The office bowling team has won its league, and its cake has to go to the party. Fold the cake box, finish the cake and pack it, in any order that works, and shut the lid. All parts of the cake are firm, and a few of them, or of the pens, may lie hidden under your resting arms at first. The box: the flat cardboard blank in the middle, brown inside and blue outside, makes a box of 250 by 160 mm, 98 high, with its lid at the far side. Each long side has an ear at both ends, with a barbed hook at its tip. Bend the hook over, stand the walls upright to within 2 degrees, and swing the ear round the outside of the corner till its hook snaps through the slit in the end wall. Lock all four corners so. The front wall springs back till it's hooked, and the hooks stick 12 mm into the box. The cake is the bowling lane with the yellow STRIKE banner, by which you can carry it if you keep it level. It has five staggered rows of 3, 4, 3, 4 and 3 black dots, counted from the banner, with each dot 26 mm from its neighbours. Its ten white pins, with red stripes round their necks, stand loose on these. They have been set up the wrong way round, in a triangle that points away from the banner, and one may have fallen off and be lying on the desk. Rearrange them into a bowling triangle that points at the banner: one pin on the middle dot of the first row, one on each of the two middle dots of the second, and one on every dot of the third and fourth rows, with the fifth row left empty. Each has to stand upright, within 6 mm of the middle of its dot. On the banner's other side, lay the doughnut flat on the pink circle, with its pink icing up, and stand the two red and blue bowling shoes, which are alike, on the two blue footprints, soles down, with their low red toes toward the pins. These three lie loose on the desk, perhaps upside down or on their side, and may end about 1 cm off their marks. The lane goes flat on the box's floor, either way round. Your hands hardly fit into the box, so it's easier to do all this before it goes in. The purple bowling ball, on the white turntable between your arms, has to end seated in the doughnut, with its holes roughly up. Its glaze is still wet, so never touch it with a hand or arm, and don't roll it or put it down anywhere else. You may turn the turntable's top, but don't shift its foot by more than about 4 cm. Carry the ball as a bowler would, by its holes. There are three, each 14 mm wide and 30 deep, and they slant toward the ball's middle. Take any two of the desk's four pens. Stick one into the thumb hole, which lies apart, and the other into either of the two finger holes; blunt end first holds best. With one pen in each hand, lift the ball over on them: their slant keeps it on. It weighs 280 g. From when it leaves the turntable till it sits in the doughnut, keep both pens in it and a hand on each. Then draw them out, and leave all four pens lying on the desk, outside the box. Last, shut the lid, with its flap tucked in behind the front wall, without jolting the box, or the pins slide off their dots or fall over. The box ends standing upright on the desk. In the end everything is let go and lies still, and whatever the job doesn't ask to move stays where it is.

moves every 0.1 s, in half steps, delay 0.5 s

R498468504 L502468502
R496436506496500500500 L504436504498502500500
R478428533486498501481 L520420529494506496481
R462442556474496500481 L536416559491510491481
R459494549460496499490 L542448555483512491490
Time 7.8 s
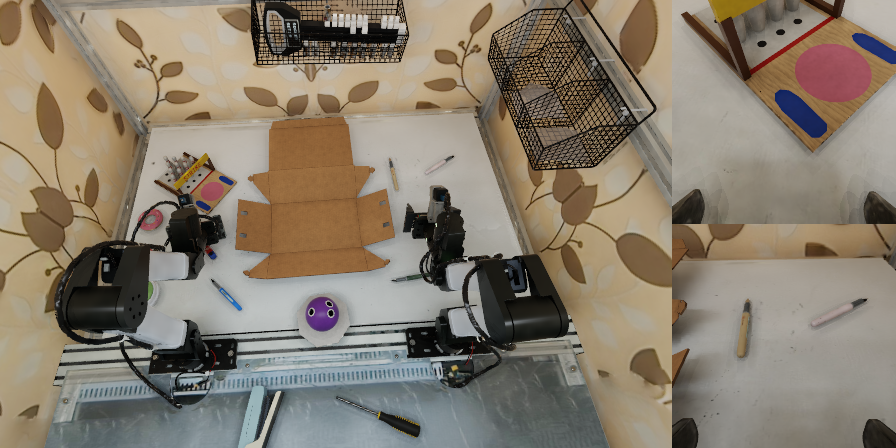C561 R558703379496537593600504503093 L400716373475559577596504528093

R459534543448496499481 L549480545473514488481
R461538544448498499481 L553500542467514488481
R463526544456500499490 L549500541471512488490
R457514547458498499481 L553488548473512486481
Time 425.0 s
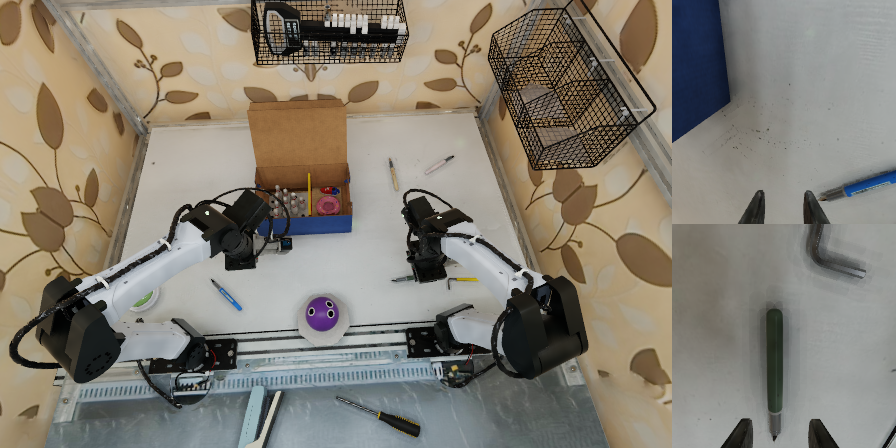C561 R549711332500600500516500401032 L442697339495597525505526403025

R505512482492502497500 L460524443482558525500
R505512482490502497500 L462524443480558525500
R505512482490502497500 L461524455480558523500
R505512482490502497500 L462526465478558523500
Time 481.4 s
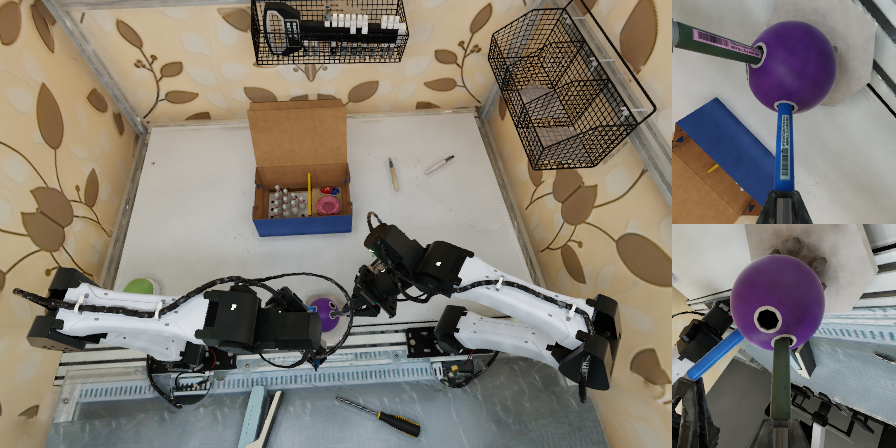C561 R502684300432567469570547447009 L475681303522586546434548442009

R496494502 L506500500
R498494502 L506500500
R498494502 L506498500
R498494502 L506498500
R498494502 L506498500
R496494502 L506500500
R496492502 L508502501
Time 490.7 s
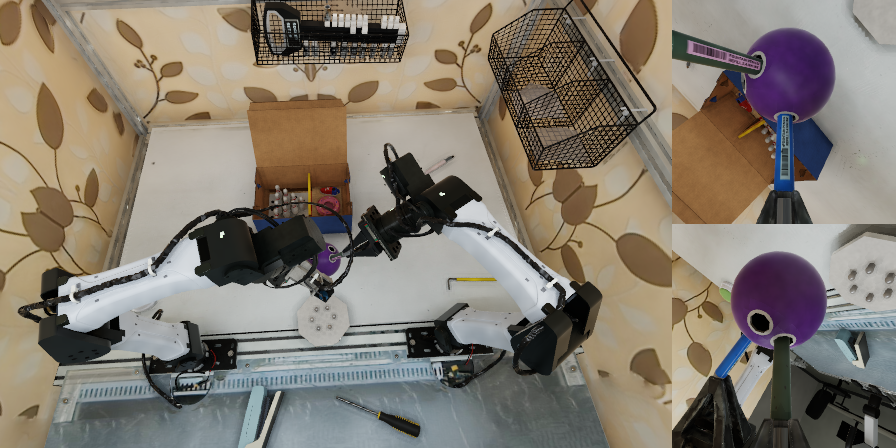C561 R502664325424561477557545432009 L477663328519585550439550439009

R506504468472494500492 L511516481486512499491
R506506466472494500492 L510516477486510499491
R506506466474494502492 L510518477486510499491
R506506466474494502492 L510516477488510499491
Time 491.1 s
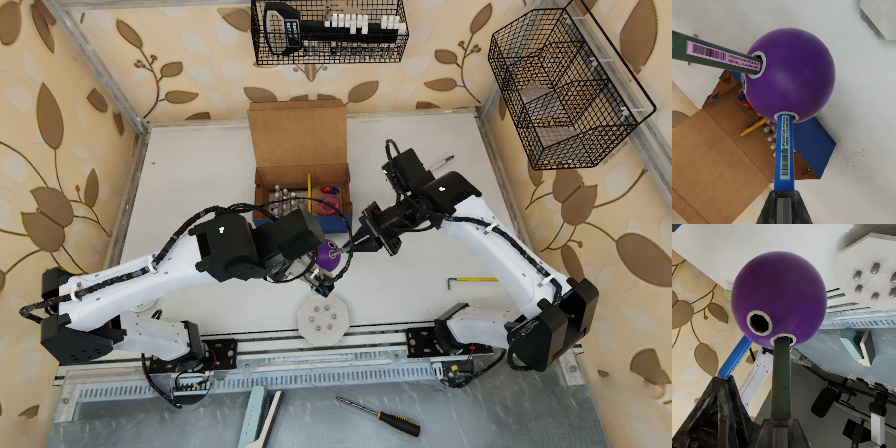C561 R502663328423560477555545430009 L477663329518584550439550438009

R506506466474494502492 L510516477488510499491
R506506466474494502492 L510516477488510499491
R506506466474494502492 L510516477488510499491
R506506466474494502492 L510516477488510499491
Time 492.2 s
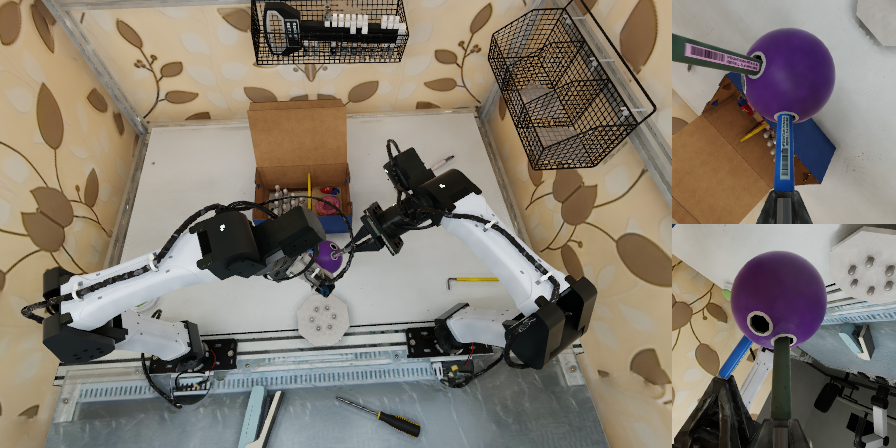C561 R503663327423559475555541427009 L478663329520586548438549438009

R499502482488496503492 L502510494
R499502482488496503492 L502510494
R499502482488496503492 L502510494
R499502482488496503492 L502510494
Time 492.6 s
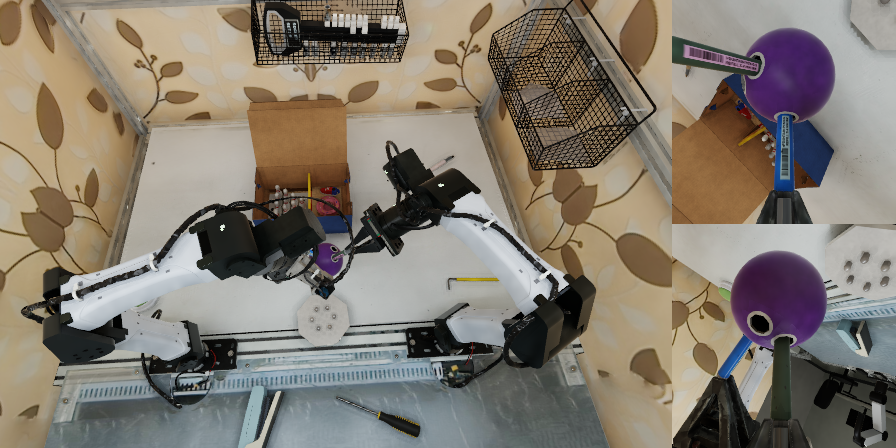C561 R504663326424559473556539427009 L478663328521586546437548438009

R499502482488496503492 L502510494
R499500484488496503492 L502510494
R499500486490498503492 L502508496
R497498490494498502492 L502506500
R499498492 L502506502
R499496492 L502504504
R499496492 L502504504
R499496492 L502504504
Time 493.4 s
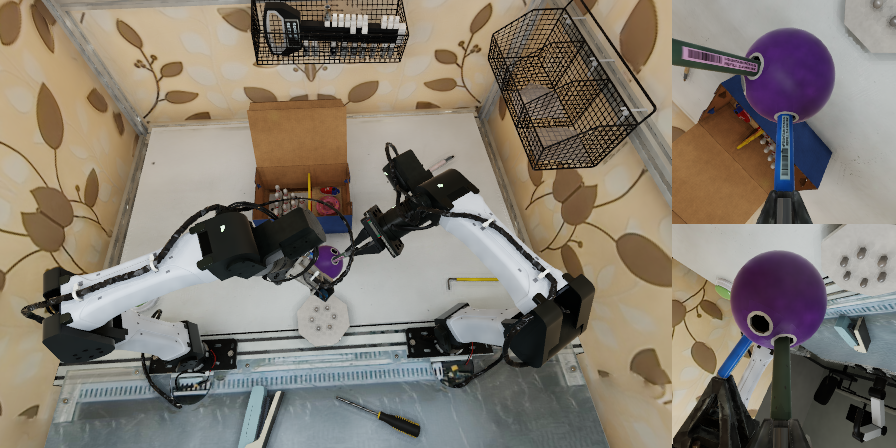C561 R504664325424558471557538427009 L478664327521587544436547439009

R499496492 L502504504
R499496492 L502504504
R499496492 L502504504
R498496494 L502504504
R498496494 L502504504
R498496494 L502504504
R496496494 L500502506
R496494496 L500502506
R496494496 L500500506
R496494496 L500500506
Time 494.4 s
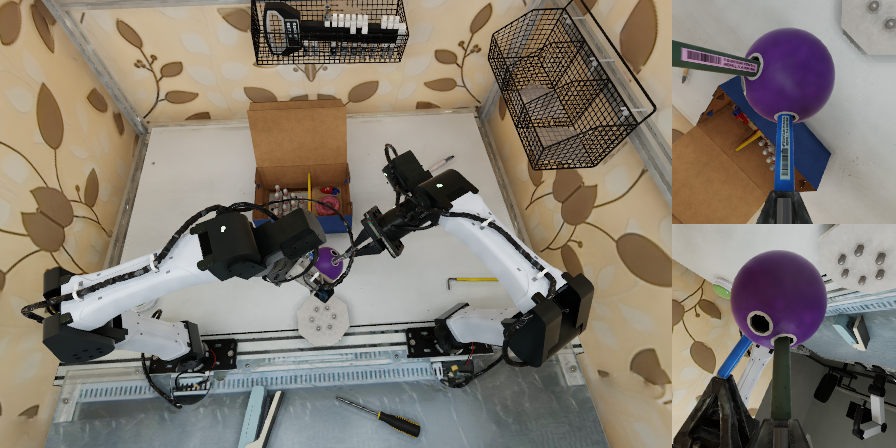C561 R504664325424558470557537426009 L478664327521587544436546439009

R498496500 L502498506
R498498504500502500492 L502494504500500500491
R499496510498504502492 L501494510
R499496518494506502492 L503492518
R498494528492510503492 L502490528500498500491
R500490536488512505492 L502488536
R499484542487514507492 L501482542502496500491
R499478546487516507492 L501476546
R499474546487516507492 L501474548504494498491
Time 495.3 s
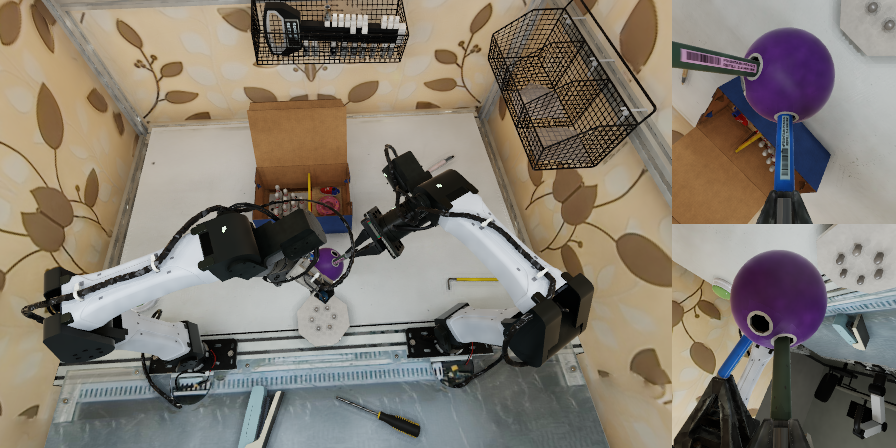C561 R504665325424558470557536426009 L478664327521588543436546439009

R497474546486516507492 L501472546504494498491
R497474544484516507492 L501474546
R497476544484516507492 L501476546
R497474542484516507492 L501474546500496498491
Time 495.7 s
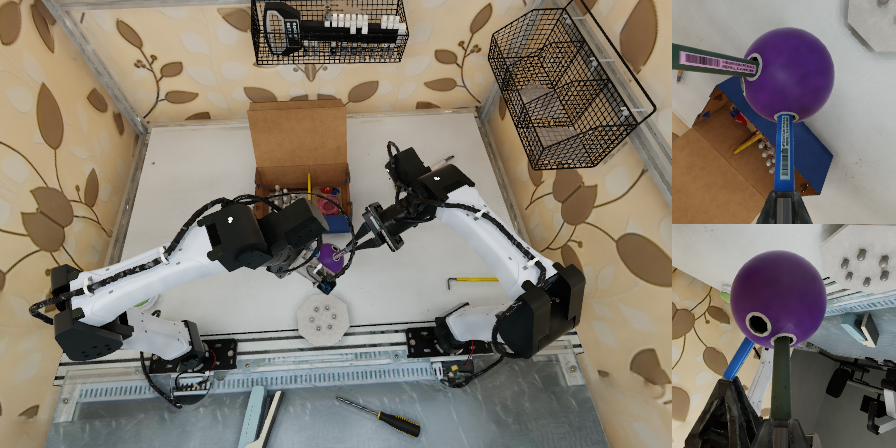C561 R504666330422555471552531420009 L479666331519589542436544437009

R499474538484514507492 L501476542
R498476526486512507492 L502478530
R497478518486508507492 L501480522
R497478514486508505492 L501480518
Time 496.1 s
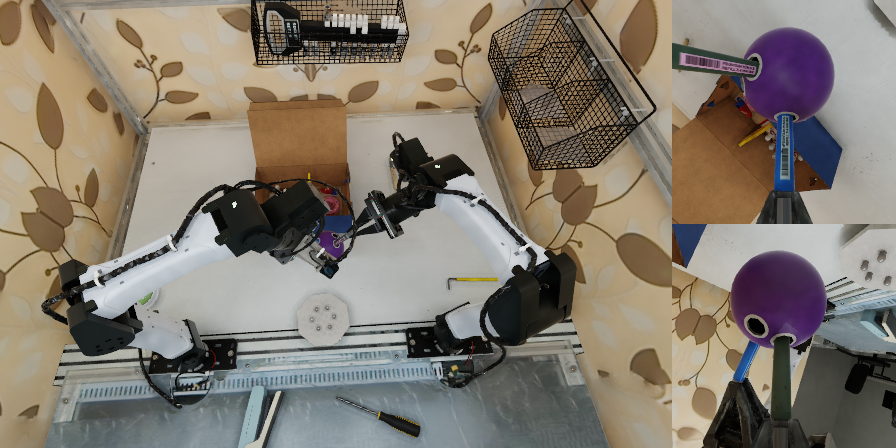C561 R504665337419552474544527415009 L479664338518588543438544436009

R497478516486506505492 L501480520500500498491
R497478512488506505492 L501482516
R497480510488504505492 L501482514
R497478510488504505492 L503482514
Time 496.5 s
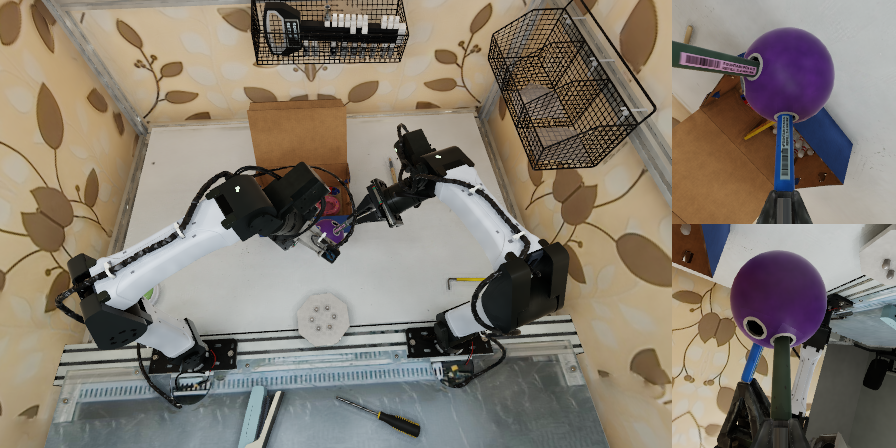C561 R504664344416550478538524411009 L479663344516588544439544435009

R497478508488504505492 L501482514498498498491
R498480504488504503492 L501484510
R498480498488502503492 L502484504
R496480496490502503492 L502484502
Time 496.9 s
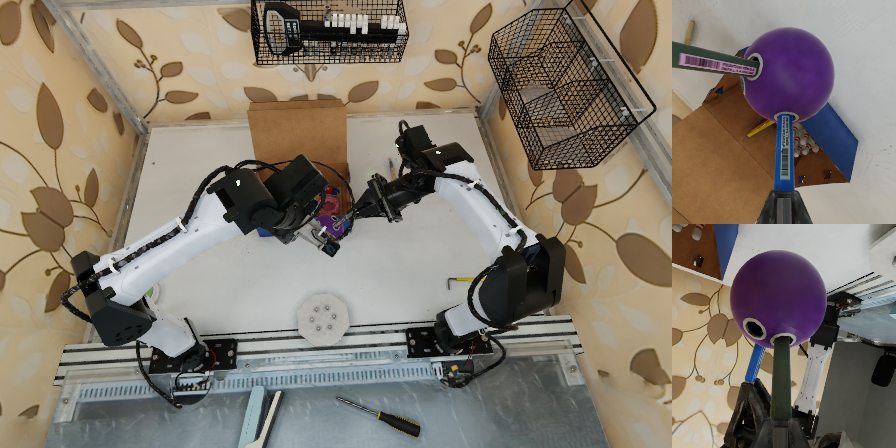C561 R504663347415548479535522409009 L479663347516588545439544435009

R496482494490500503492 L502486500
R499482492490500503492 L502486498
R499482492490500503492 L502486498
R499482492490500503492 L502486498
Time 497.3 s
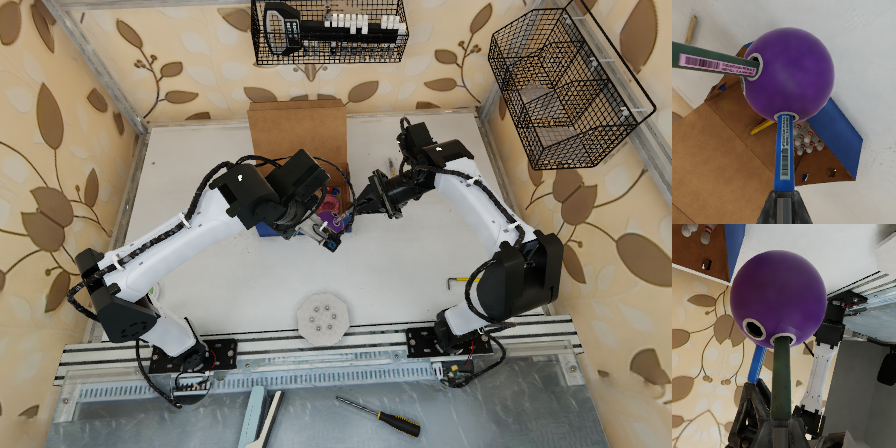C561 R504663349414548481533521408009 L479662349515588545439544434009

R499482492490500503492 L502486498
R497482492490500503492 L502486498
R497482492490500503492 L502486498
R499484492490500503492 L502488498
R499486492490500501492 L502492498
R499488492492500501492 L504494498
R499488492492500501492 L504494498
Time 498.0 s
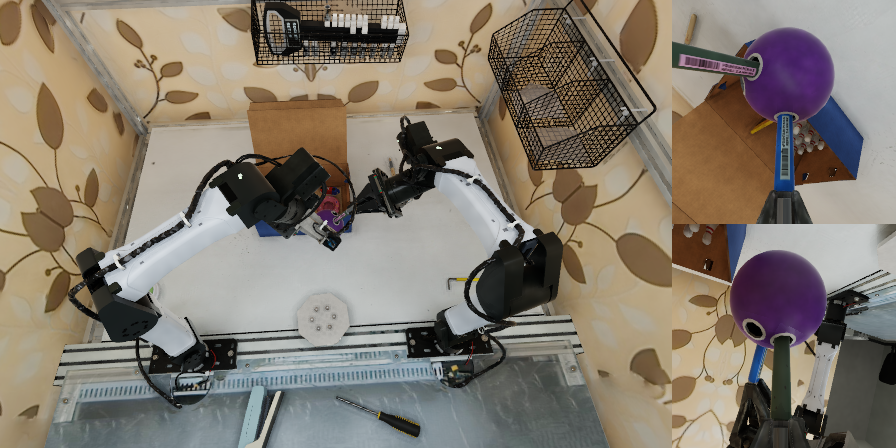C561 R504663349414548481532521408009 L479662350515588545439544434009

R499488492492500501492 L504494498
R499488492492500501492 L504494498
R501490492492500501492 L504496498
R501490492492500499492 L504496498
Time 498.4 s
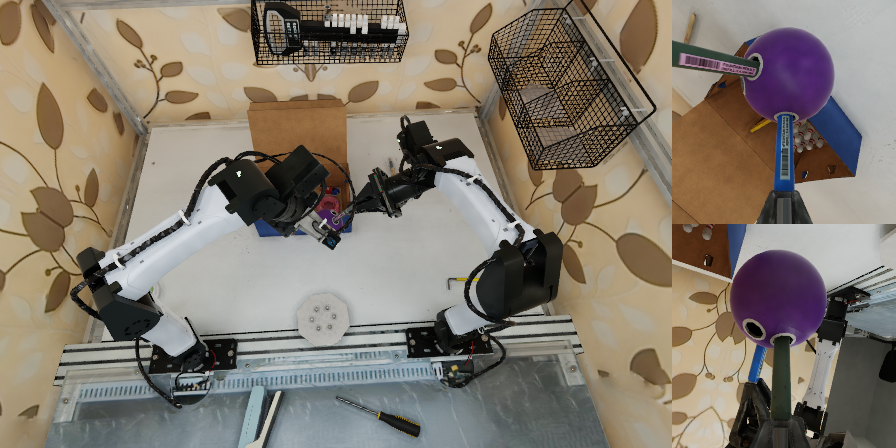C561 R504662349414546480532521408009 L479661350515588544439543434009

R501490492492500499492 L504496498
R499490492492500501492 L504496498
R499490492492500501492 L504496500
R498490494492500501492 L504496500
R498490494492500501492 L504496500
R498490496492500501492 L504496502
R498490498492500501492 L506496504
R498490504492502501492 L505496510
R499490508492502501492 L507496514
R501490516490502501492 L507496522
R501490522490502501492 L506496528
R500492530490502501492 L508498535
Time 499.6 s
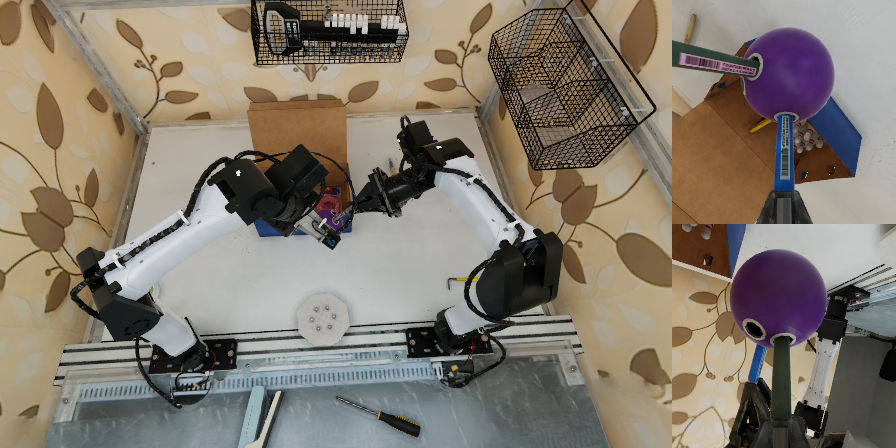C561 R504662349414546480532520407010 L479661350515589544439543434009

R502492532490502501492 L509500539
R502492534490502499492 L511500541
R504492534490502499492 L511500541
R504492534490500501492 L511500541
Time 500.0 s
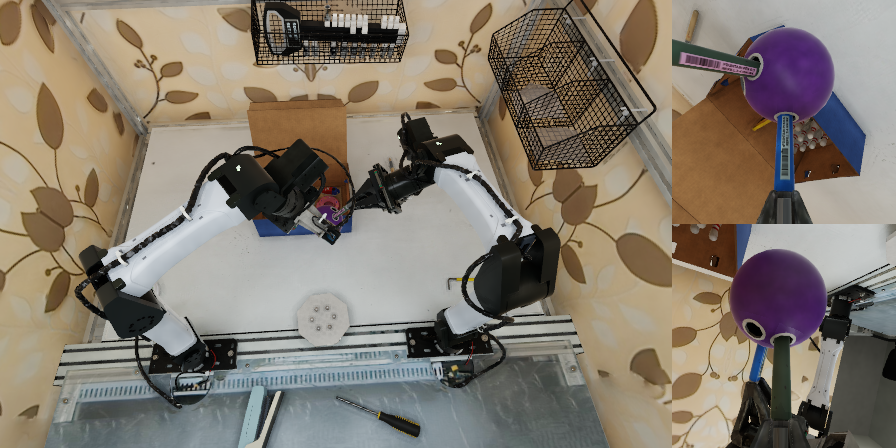C561 R504661352413546481531520407010 L479661352515588544440544433009

R504492532490500501492 L511500541
R504492532490500501492 L511500539
R502492530490502501492 L512502537496504498491
R502492528488502501492 L510504535496504498491
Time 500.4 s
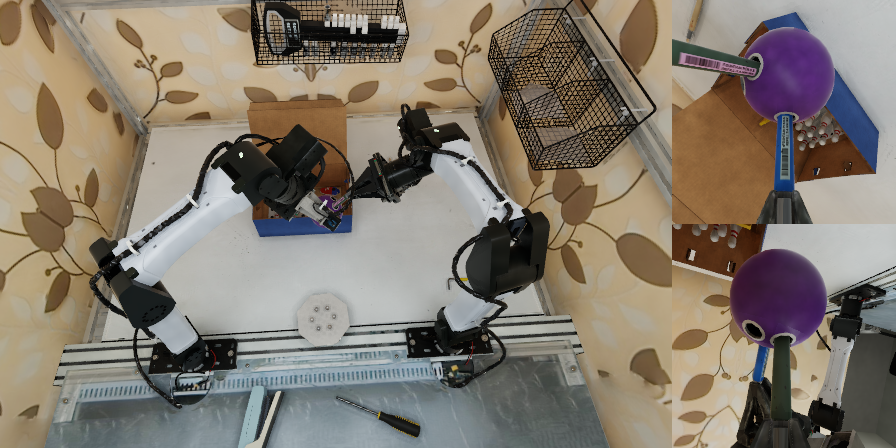C561 R504661360412545482529517406010 L479660359514588545441544432009

R500494526486500501492 L510506533494504498491
R498498524486500501492 L508508529494506498491
R497500522484500501492 L506512524492506499491
R497502516484498499491 L507514520492506499491
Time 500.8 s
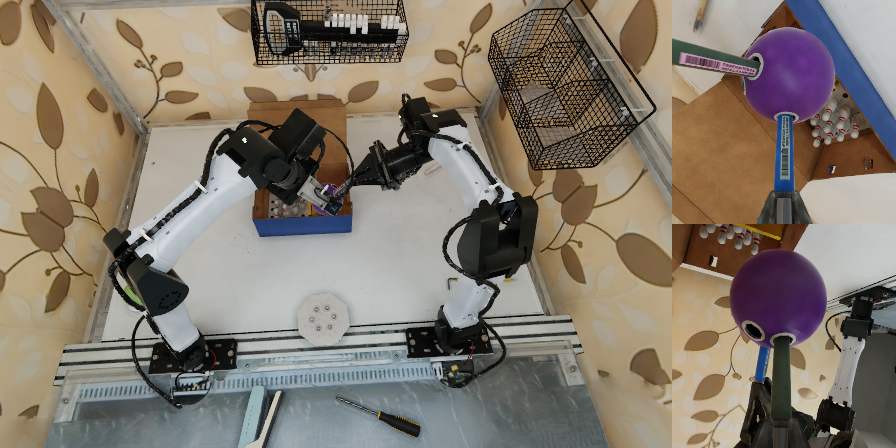C561 R505661368412544483527517405010 L479660368514588546441545433009

R495500512486498499492 L507514516492506499491
R496500504486498499492 L508514507492506499491
R496502496486498499492 L506514500492508499491
R496500494486496499491 L506514498492506499491
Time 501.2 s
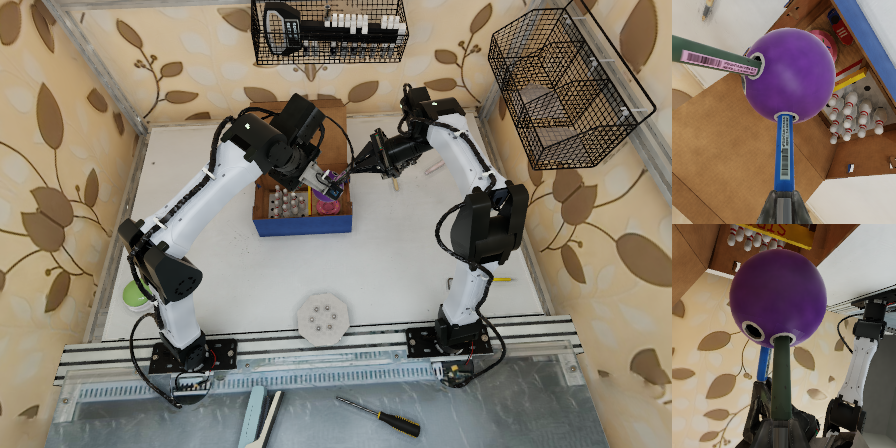C561 R505661377411543485525518405010 L479660376515587547442546433009

R496500496486496499491 L506514498492506499491
R497500492486496499492 L508514495492506499491
R497500490486498499491 L508514495490506499491
R499500490486498499492 L508514495490506499491
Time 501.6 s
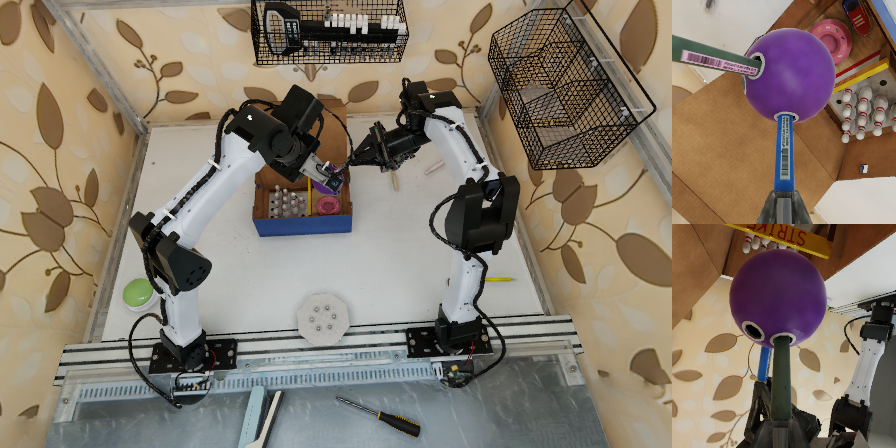C561 R505662382411543486524518405010 L479660382515587547442546433009

R497500490488498499492 L508512495492506499491
R495500488486498499492 L507514490492506499491
R495500484486496499491 L507514486490506499491
R495498482486496499491 L507512484492506499491
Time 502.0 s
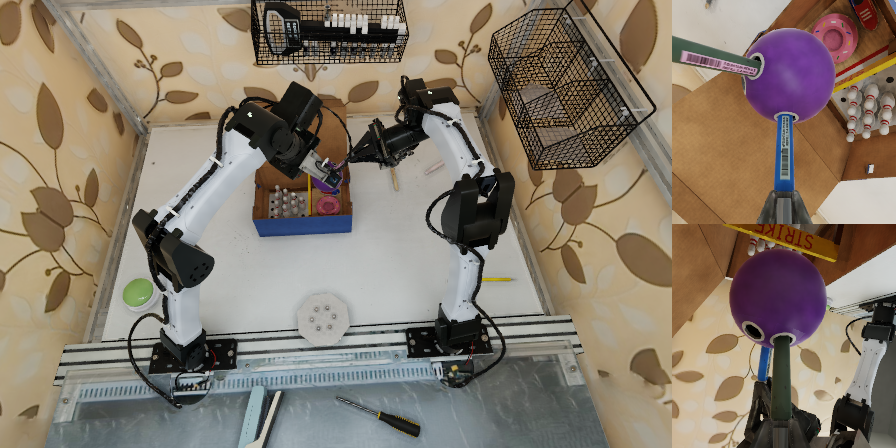C561 R504662385411543485525517405010 L479661384515587547442546433009

R497498482488498499492 L507512484492506499491
R497500478486498499491 L507512482490506499491
R497500478486498499491 L507512482490506499491
R497500478486498499491 L507512482490504499491
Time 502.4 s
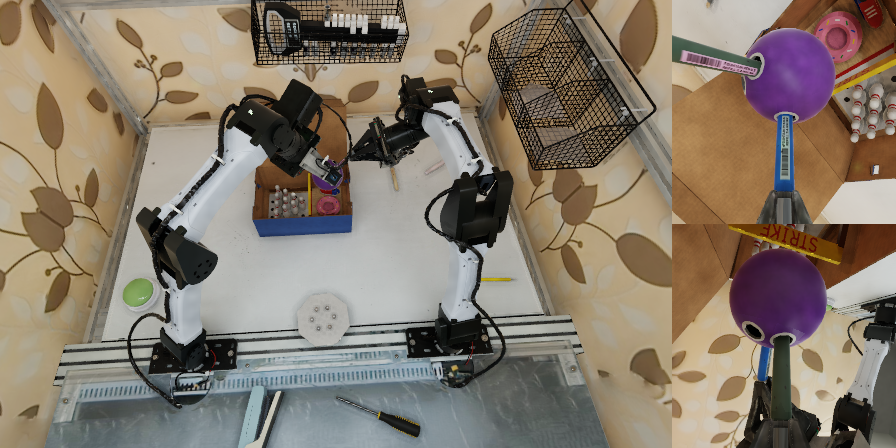C561 R505662386411543485524517405010 L479661386515587547442546433009

R497500478486498499491 L507512480492504499491
R495500478486498499491 L507512480492504499491
R495500478488498499492 L507512480492504499491
R497500478488498499492 L507512480492504499491
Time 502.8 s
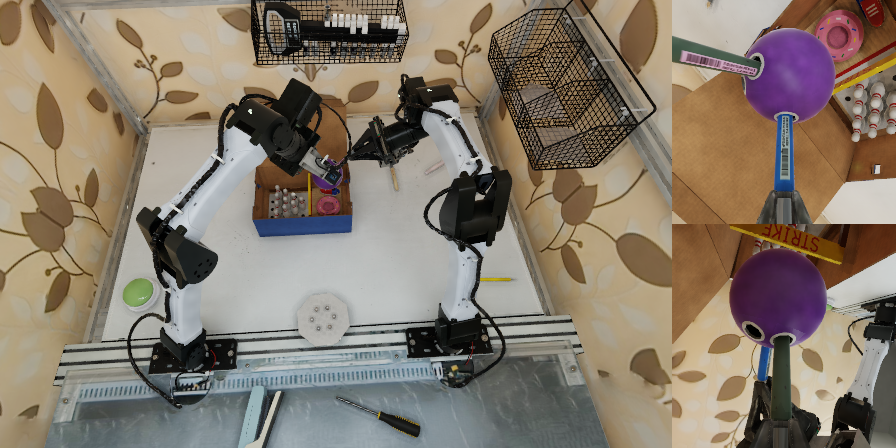C561 R504662386411543485524517405010 L479661386515587547442546433009

R497500480488498499491 L507512480492504499491
R497500480488498499491 L507512480492504499491
R495500480488498499491 L507512482492504499491
R495500480488498499491 L505512482492504499491
R495500482490498499491 L505512484492504499491
R495498482490498499491 L505512484492504501491
R495500482490498499491 L505514486494504502491
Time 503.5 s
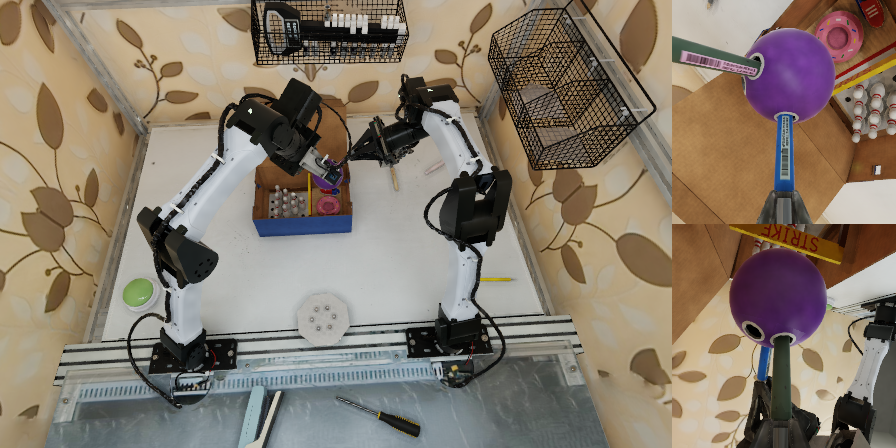C561 R505662386411543485524517404010 L479661386516587546442546433009

R495502482490498499492 L503514486494502502491
R495506480490498499492 L503518486494502502491
R495510480490498499491 L503522484494502502491
R495514480492498499492 L503526484
R495512482 L503524486
R493512482 L501524488
R493510484 L501522488
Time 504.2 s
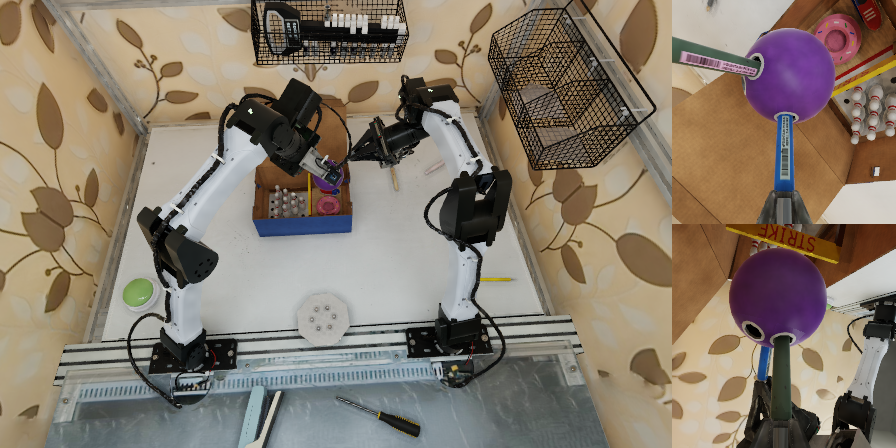C561 R505663386411543484524515404010 L479662386516588546441546433009

R493510484 L501520490
R493506486 L501518492
R493506486 L501516492
R493504486 L501516492
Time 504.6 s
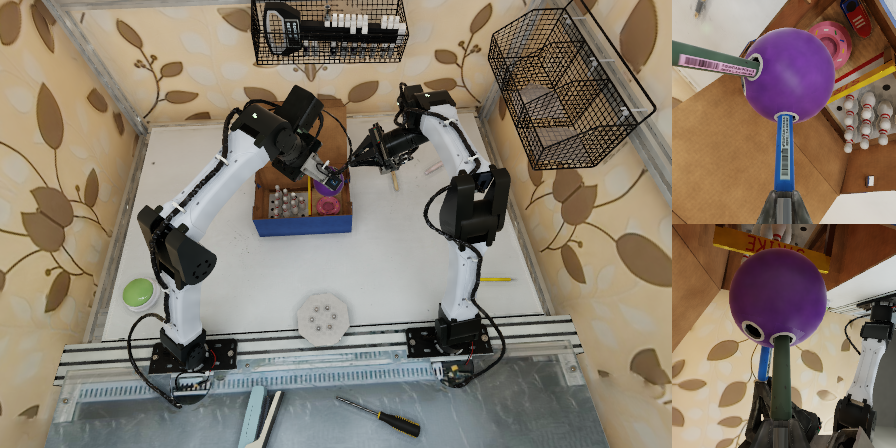C561 R505667385411543482524511404010 L480666384516589543441543432009

R493506486 L501516492
R495504486506498502492 L500514494
R495504488506498502492 L500514494
R493502487506498502492 L500512494
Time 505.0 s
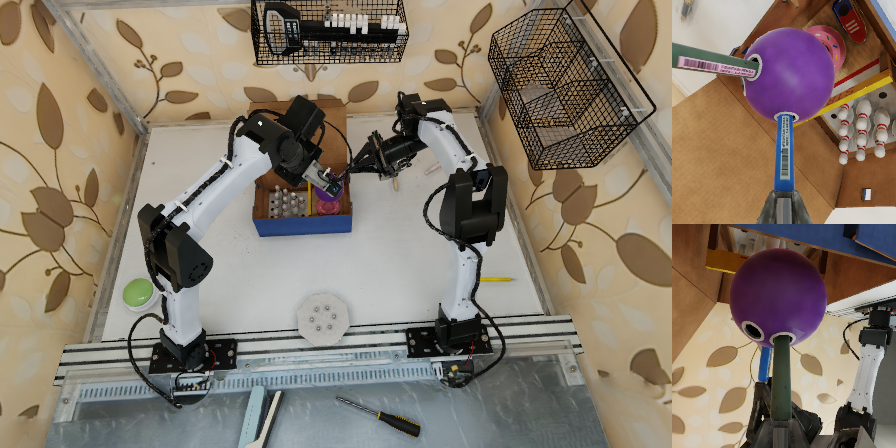C561 R505673385412543482525509404010 L480672384515590542440542432009

R495494488 L500504494504500496491
R495494488 L500502494
R495492488 L500500494
R495494488 L500504494
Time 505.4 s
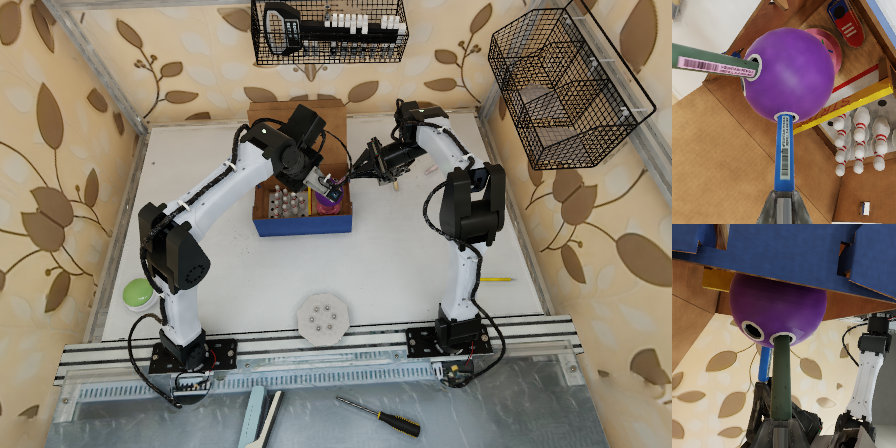C561 R505678385412543482525509403010 L480677384515590541440542432009

R495490488 L500498494
R495490490 L500500494
R495492490 L500502494
R495492488 L500500494
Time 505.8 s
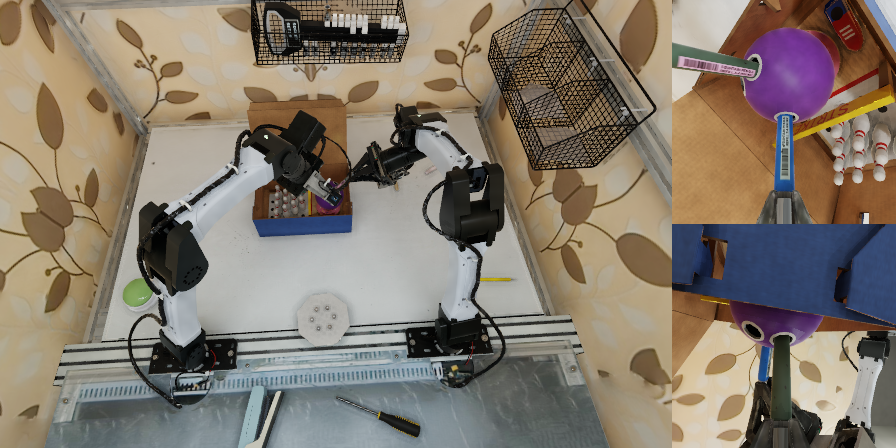C561 R505682385412543482524510404010 L480681384515590542440542432009

R495490490 L500498494
R495488490 L500496494
R495486490 L500494494
R495486490 L500494494
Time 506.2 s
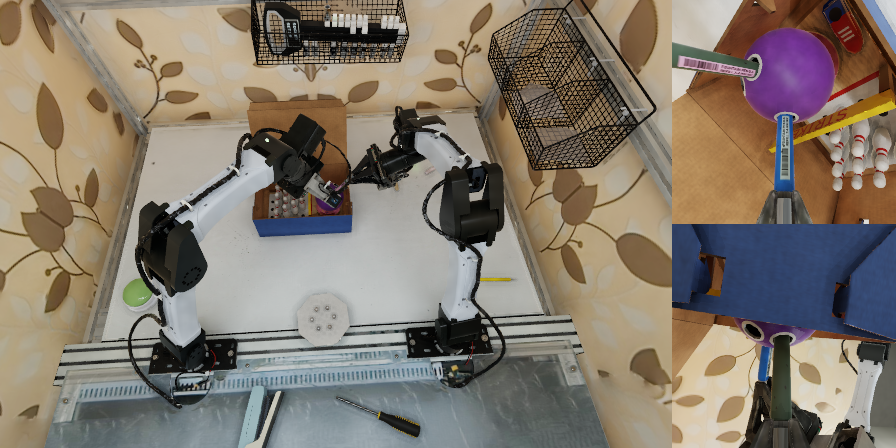C561 R505684384411543482524510404010 L480683384515589542440542432009

R495484490 L500492494
R495484490 L500492494
R495484490 L500492494
R495484490 L500492494
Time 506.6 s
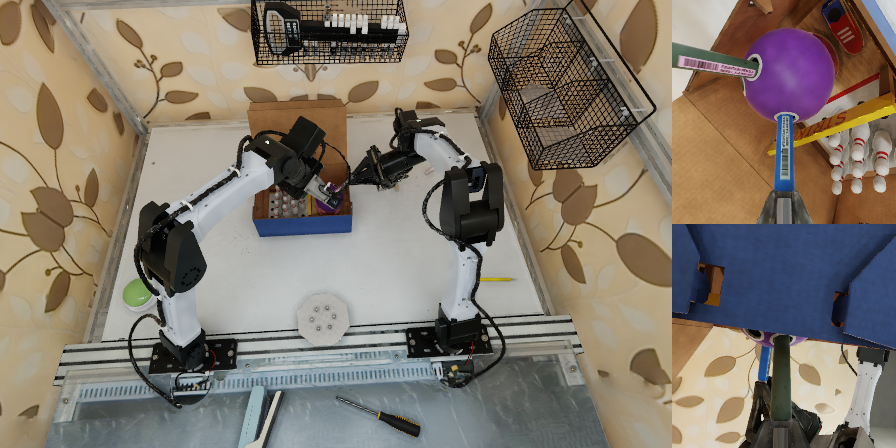C561 R505685384411543482524511404009 L480684384516589542440543432009

R495484490 L500492494
R495484488 L500492494
R495484488 L500492494
R495484490 L500492494
R495484490 L500492494
R495484490 L500490494
R495482490 L500490494
R495484490 L500492494
R495484488 L500492494
R493484491 L498492498
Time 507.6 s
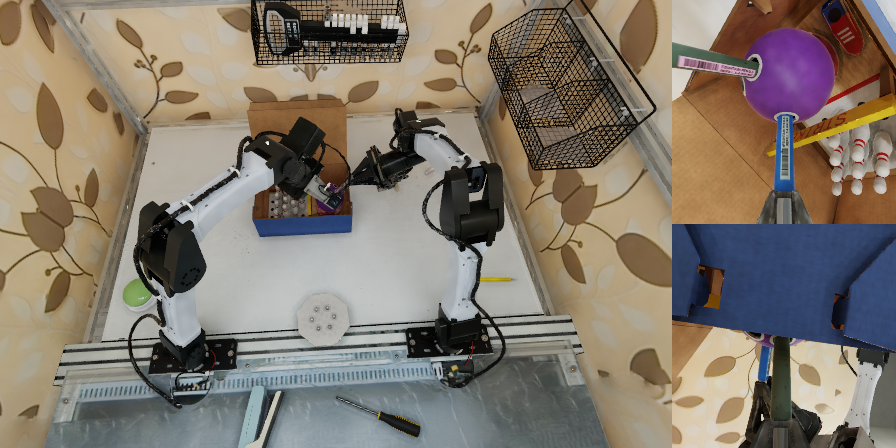C561 R505685384411543482524511404009 L480684384516589542440543432009

R490486493 L498494500
R488486495 L496494502
R486488497 L494496504
R486490499 L494500504
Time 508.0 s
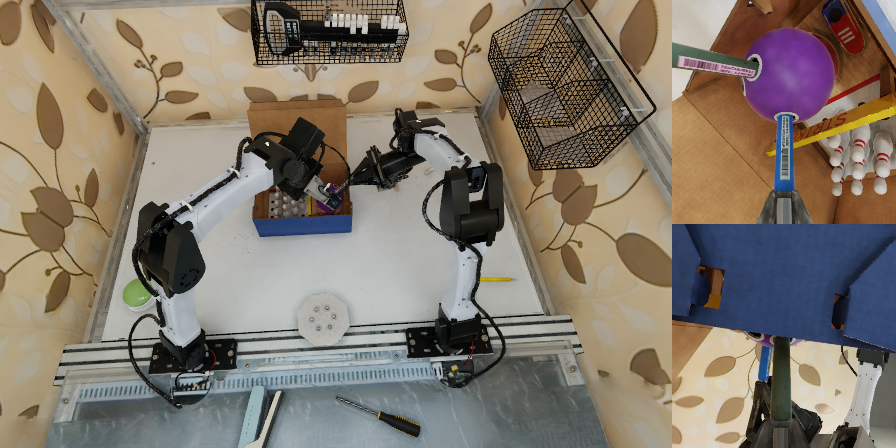C561 R505685384411543482524511404009 L480684384516589543440543432009

R484494499 L492502505
R484498497 L492506503
R486500495 L494508500
R486504493 L494512498
R487508491 L494514498
R487512489 L496518498
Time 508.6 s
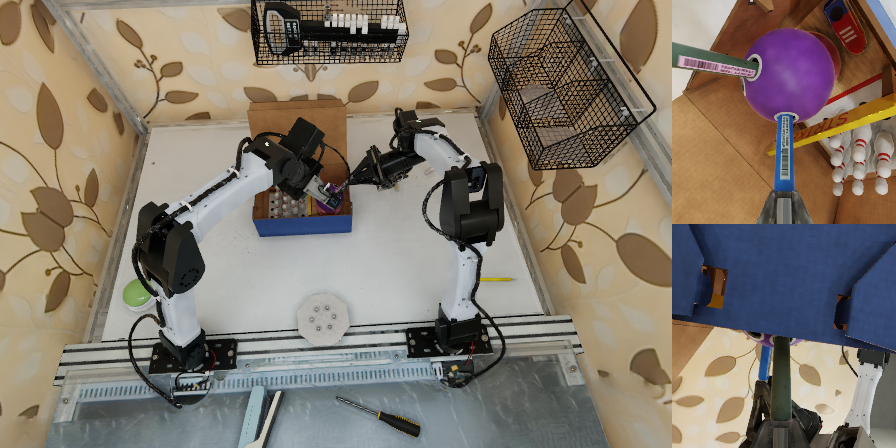C561 R505685385411543483524512404009 L479684384516589543441544432009

R487514489 L496520498
R487510489 L496516498
R487506489 L496512496
R487504489 L496510496
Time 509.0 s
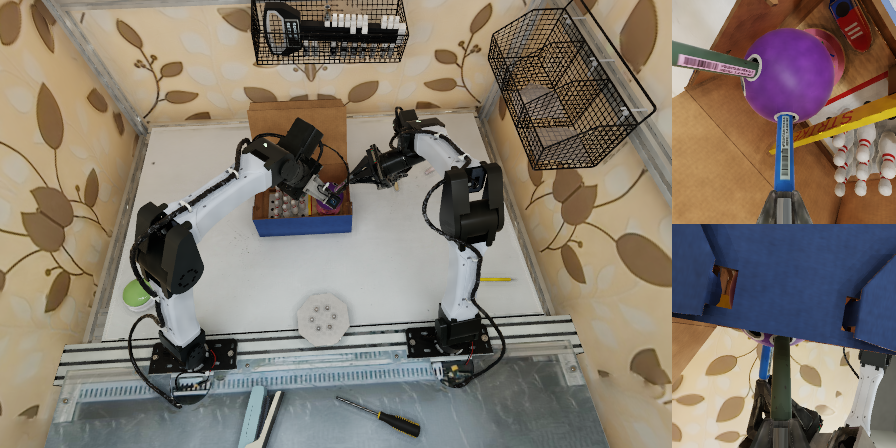C561 R505685386411543484524513404009 L479685385517588545442545433009

R487504489 L496510496
R487504489 L496510496
R487504489 L496508496
R487502489 L496508496
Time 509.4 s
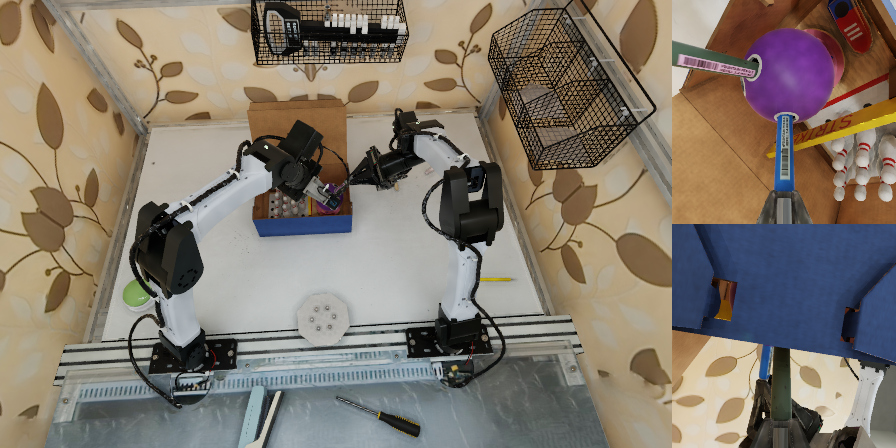C561 R505686386411543484524513404009 L479686385517588545442545433009

R489502489 L496508496
R489502489 L496508496
R491500489 L498508496
R491500489 L498506496
R491500491 L498506496
R491500491 L498506496
R491500491 L498506496
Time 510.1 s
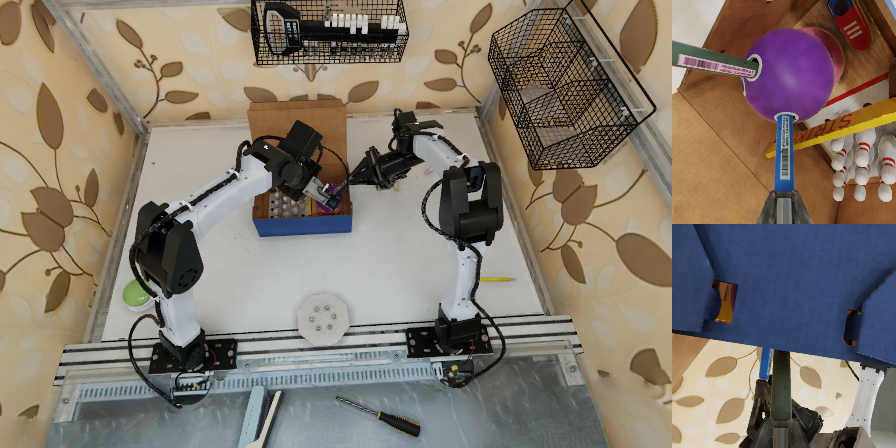C561 R504687386411543484524513404009 L479686385517588545442545432009

R491500491 L498506496
R493500491 L498506496
R493500491 L498506496
R491500491 L498506496
R491500491 L498504496
R493500491 L498504496
R493502491 L498506496
R491502489 L498508496
R491504489 L498510496
R491506489 L498512496
R493506491 L500512496
R493508489 L500514496
R493506489 L500512496
R493506489 L502512498
R495506492 L502512498
R495504492 L502510498
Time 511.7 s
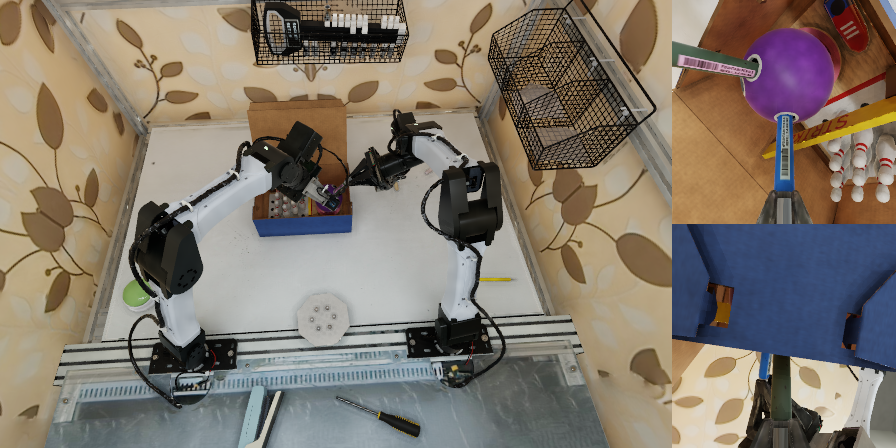C561 R504687385411543483524513404009 L478687385516588544442545432009

R495506492 L502510498
R495504492 L502510498
R495504492 L502510498
R495504492 L502510498
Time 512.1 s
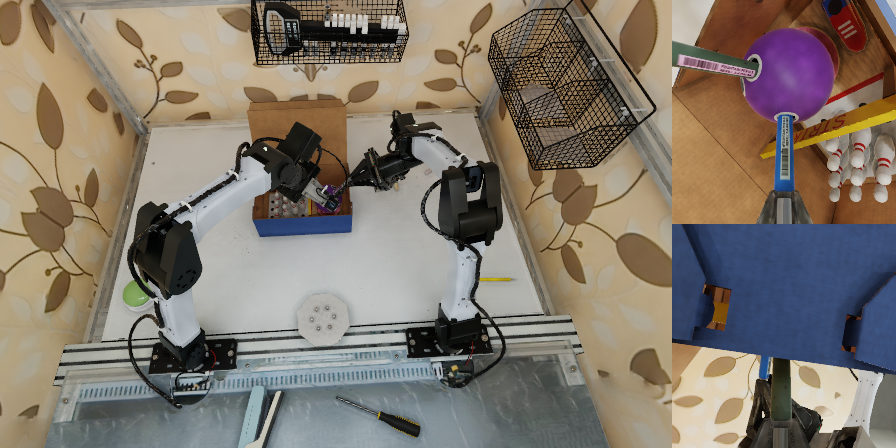C561 R503688385411542483524513404009 L478687385516588544442545432009

R495506492 L502510498
R495506492 L502510498
R495504492 L502510498
R495504492 L502510498
R495506492 L502510498
R500506494 L498508498
R506506496498500500492 L494506498500502500491
R510506501 L490502497
R510506503500500500492 L490502497
R510506503 L490502499
R510506503 L490502499
R510506503 L490502499
R510506503 L492502499
R510506503 L492502499
R508504503 L492502497
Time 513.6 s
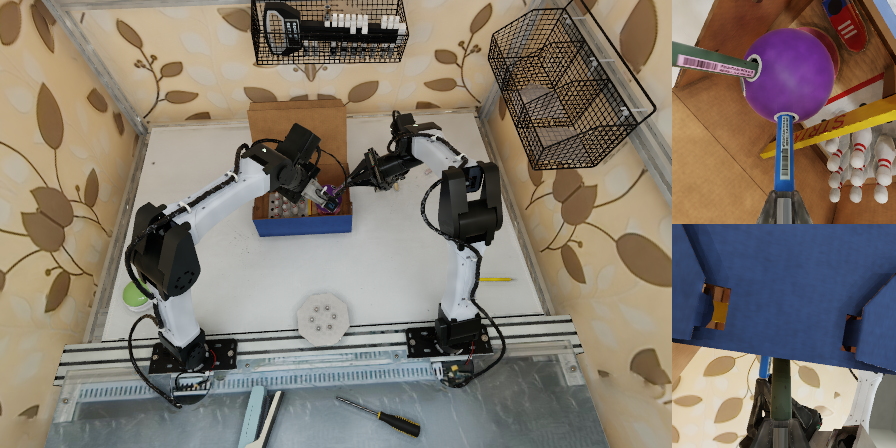C561 R503688385411542483525513404009 L478687384517588545442546433009

R508504503 L492502497
R506504502 L490502497
R506504502 L490502497
R506504502 L492502497
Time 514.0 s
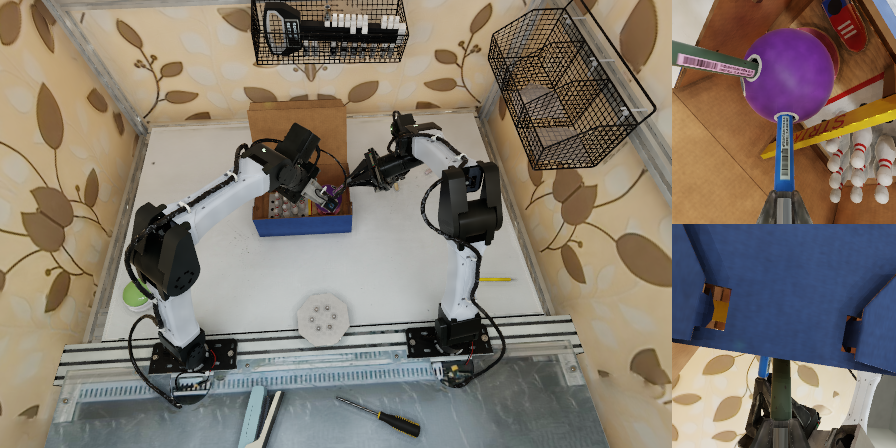C561 R504688385411541483525514404009 L478687385518588545442546433009

R506504502 L492502499
R506504502 L492502499
R506504500 L492502497
R506504502 L492502497
